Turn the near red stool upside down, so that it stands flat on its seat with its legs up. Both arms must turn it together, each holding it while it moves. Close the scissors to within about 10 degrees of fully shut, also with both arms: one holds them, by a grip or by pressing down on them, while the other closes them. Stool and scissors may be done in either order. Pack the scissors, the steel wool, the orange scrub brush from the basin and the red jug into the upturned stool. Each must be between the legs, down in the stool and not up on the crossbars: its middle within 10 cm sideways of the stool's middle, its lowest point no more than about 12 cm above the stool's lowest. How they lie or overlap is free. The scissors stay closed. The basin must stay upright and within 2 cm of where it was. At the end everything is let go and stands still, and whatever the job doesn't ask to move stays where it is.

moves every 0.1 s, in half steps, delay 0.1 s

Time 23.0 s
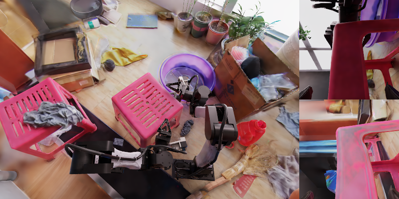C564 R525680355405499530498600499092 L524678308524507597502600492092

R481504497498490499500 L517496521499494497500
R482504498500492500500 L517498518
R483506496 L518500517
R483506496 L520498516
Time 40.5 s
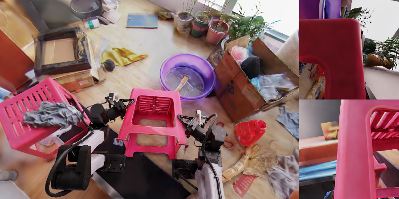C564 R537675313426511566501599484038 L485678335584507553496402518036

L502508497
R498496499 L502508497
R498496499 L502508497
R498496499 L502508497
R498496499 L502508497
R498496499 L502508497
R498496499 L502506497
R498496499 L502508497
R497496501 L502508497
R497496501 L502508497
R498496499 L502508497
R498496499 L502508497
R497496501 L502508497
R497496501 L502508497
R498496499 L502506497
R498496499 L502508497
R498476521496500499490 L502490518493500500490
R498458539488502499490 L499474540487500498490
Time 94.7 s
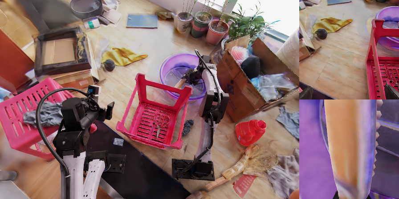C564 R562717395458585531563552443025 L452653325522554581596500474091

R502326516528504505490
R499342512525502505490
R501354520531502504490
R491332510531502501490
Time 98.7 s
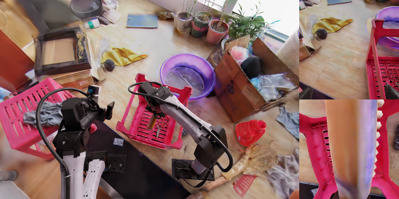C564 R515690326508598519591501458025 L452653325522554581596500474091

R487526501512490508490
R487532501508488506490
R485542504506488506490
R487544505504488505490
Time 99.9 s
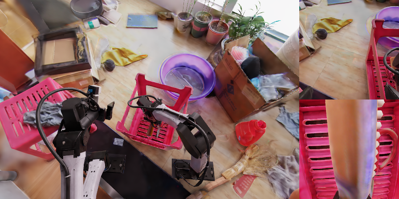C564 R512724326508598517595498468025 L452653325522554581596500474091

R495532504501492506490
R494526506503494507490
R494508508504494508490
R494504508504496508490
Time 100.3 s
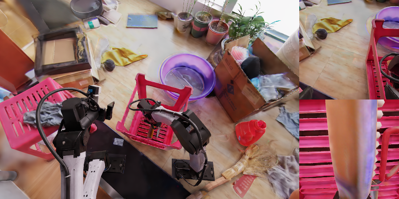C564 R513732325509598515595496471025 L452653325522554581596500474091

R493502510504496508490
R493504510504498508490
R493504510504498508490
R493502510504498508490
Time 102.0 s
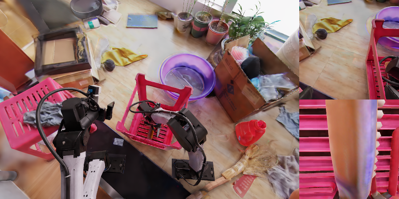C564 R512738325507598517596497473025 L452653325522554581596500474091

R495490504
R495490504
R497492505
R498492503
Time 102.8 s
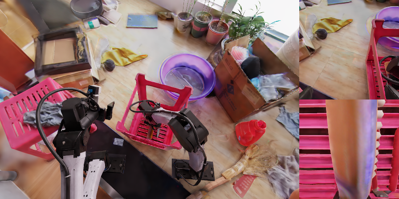C564 R511737325504599516596500473025 L452653325522554581596500474091

R502498504
R502498504
R502498504
R502498504
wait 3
R501498503501500498514
R501498503501500498514
R501498503501500498512
hold
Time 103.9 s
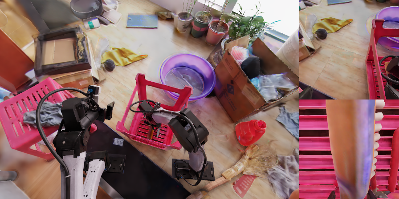C564 R512737325505599517596500473037 L452653325522554581596500474091

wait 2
R492486504503500502500
R488472511505500503500
R486444517507500504500
R483422525508500506500
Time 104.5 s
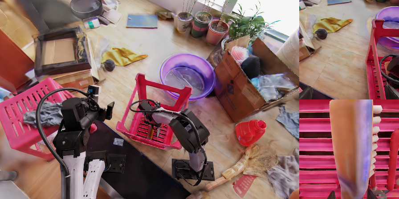C564 R512736326505598518596500473037 L452653325522554581596500474091

R490398532512504501500
R501384537512506496500
R519378537509510490500
R533378537507512486500
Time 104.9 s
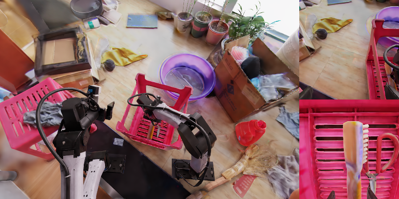C564 R512718329507598520596499472037 L452653325522554581596500474091

R543382541504512483500
R549386545501512484500
R562396544495510487500
R571408541488508489500
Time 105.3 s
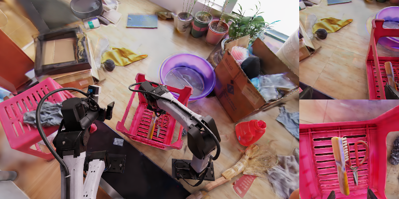C564 R520696334518597518593490465037 L452653325522554581596500474091

R577424525485504497500
R578436514484502502500
R578446495488498511500
R573442489497498519500
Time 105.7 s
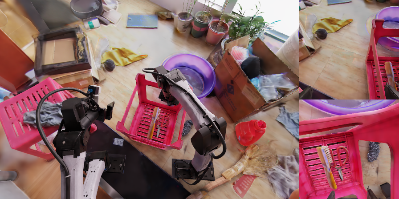C564 R536680337522597511590484459037 L452653325522554581596500474091

R567448483505498525508
R563456482511498527508
R559486477506496523510
R555508479503496521506
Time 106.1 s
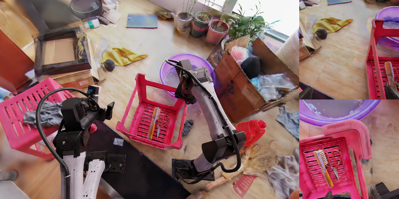C564 R551669336513598517589496454046 L452653325522554581596500474091

R551528474497496519508
R550534473497496519506
R545542470497496519508
R542546470498496518506
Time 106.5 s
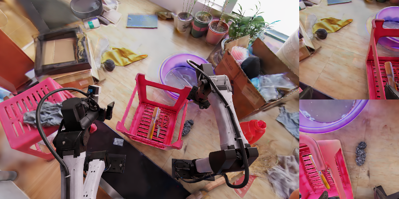C564 R562670333508598520587503451055 L452653325522554581596500474091

R536554469498496518508
R533558469498498518506
R527564467496498517508
R521568468496498517506
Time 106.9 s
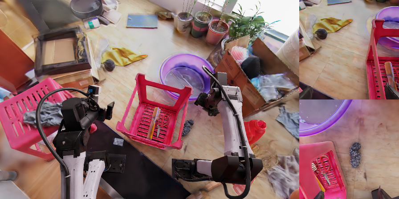C564 R572677328504598521584508447065 L452653325522554581596500474091

R513576470496496517506
R507578471497496515500
R496582473495496514500
R490584476497496512500
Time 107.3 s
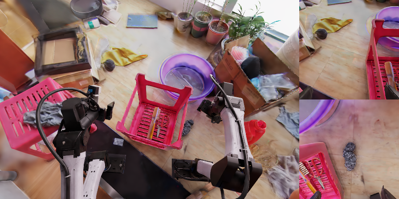C564 R578688322501598522582512444073 L452653325522554581596500474091

R483586479495496511500
R478588478493498510500
R470586480492498509500
R466586479492498509500
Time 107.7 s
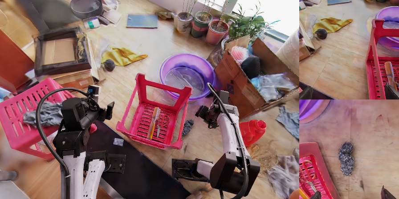C564 R579701320500598522582513444073 L452653325522554581596500474091

R461586479491498506500
R455590477489496505500
R464568478488498507500
R468564476487498505500
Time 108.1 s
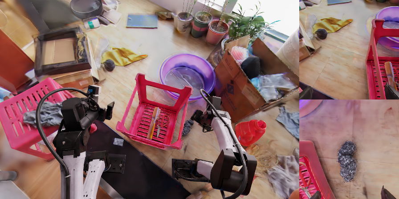C564 R575710319499597523583514445073 L452653325522554581596500474091

R470562480491500503500
R468566476489498502500
R476554474487500501500
R480546479489500502500
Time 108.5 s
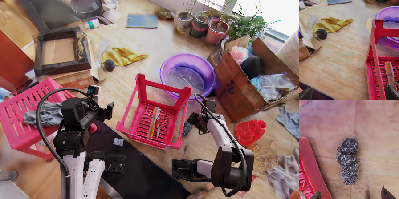C564 R572718318499598522583513445073 L452653325522554581596500474091

R484544484490500501500
R483546482489498502500
R483546479489498502500
R485542480491498503500
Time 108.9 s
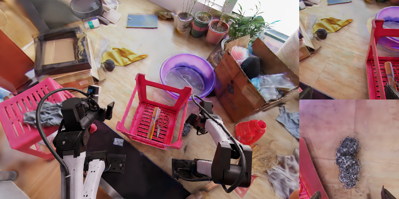C564 R571722318500598521583512445073 L452653325522554581596500474091

R485540480491498503500
R485540480489498502500
R483538482489498502500
R485532480491498503500
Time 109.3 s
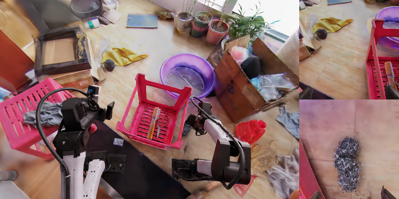C564 R571725318500598521583512445073 L452653325522554581596500474091

R486528481491498503500
R486524481491498503500
R488522482491498503500
R487522484491498503500
R487522484491498503500
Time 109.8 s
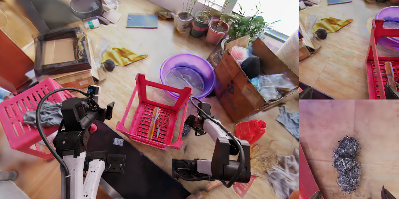C564 R570726317500598520583511445073 L452653325522554581596500474091

R488518485493498503500
R492512490
R495504497
R496502499
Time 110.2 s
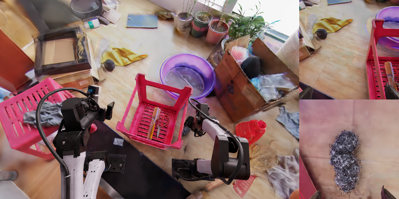C564 R569728315499599517583510445073 L452653325522554581596500474091

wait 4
R494518508
R489536517500498500500
R488550511
R492550504
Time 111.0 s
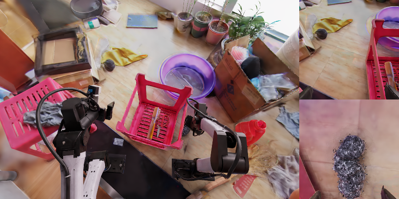C564 R568732318499598518583511446073 L452653325522554581596500474091

R497538501
R500532500
R500526500
R500524500
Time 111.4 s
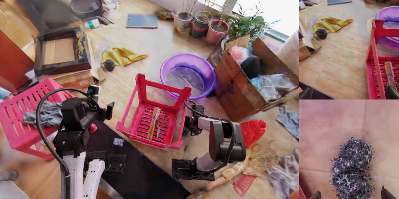C564 R567739319499598518583511446073 L452653325522554581596500474091

R498520499
R500518500
R500518500
R501518498
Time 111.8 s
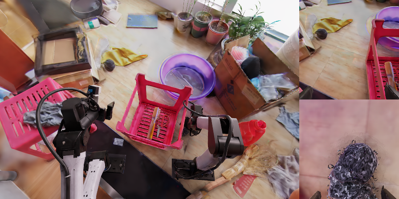C564 R567742320499598517583511446073 L452653325522554581596500474091

R501516498
R501510498
R501504498
R501500498500500500492
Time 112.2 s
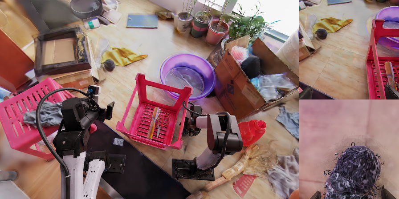C564 R567744320499599517583511446073 L452653325522554581596500474091

R500500500500500500492
R500500500500500500495
hold
hold
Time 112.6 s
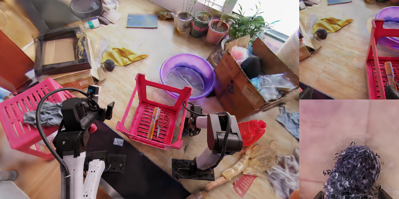C564 R567745319499599517583511446066 L452653325522554581596500474091

hold
R502500501500500500460
R502500501500500500460
R502500501500500500460
R502500501500500500465
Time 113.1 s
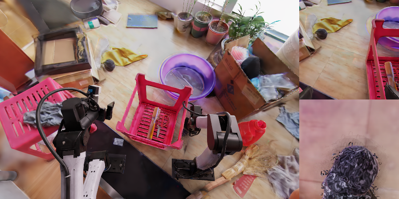C564 R567745319499599517583511446036 L452653325522554581596500474091

R502500501500500500465
R502500501500500500465
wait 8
R502476518507500500490
R504450534514500500490
R515412546517502500490
R525380560522504500490
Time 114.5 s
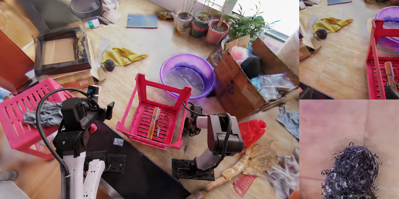C564 R567742319499599516583510446036 L452653325522554581596500474091

R537362556522506500490
R540358541518504502490
R536356529515504503490
R531354526517502504490
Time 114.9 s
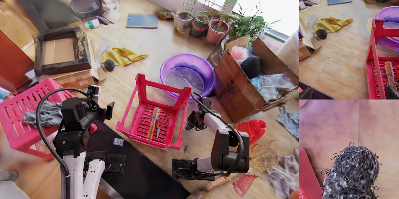C564 R572723324499598520581512442036 L452653325522554581596500474091

R519350525519500501490
R512348522519498501490
R499348526518496498490
R491350528518496498490
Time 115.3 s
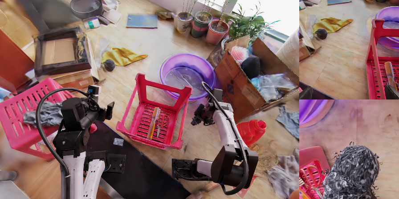C564 R575701325499597523580514441036 L452653325522554581596500474091

R475354534519494496490
R462356535519492493490
R444364540517490492490
R439374541516492491490
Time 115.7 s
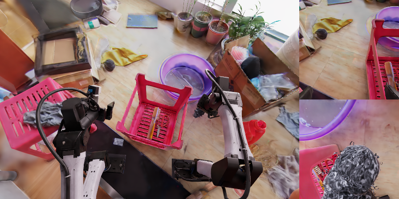C564 R572681329499596528582517445036 L452653325522554581596500474091

R430404535508494491490
R426422525502496489490
R427448516497498491490
R431466514495500489490
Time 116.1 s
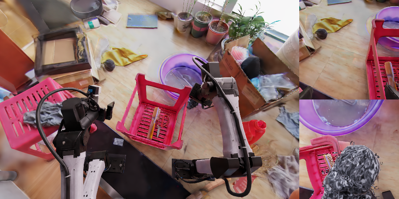C564 R559664334499595531587516454036 L452653325522554581596500474091

R434488511493502488490
R434502509495502487490
R439516505493502486490
R442524500493502486490
